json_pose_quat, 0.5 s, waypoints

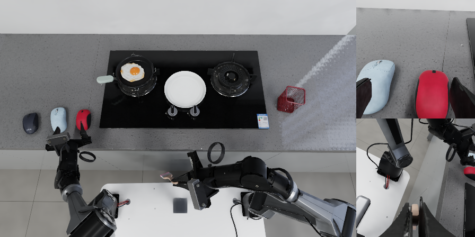R 57 10 235, -2 84 -54, 90 26 36, 5. L 275 420 83, 92 24 -31, 21 -97 -12, 80. Camera -3 4 893, 36 0 -93, -1 -100 -1
{"right": {"position": [0.057, 0.010, 0.235], "rotation": [0.261, -0.457, -0.750, -0.400], "gripper": 0.005}, "left": {"position": [0.275, 0.420, 0.083], "rotation": [0.111, -0.806, -0.051, -0.578], "gripper": 0.080}}

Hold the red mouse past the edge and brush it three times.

{"right": {"rotation": [0.261, -0.458, -0.749, -0.400], "gripper": 0.000}, "left": {"position": [0.267, 0.407, 0.069], "rotation": [0.105, -0.813, -0.056, -0.570]}}
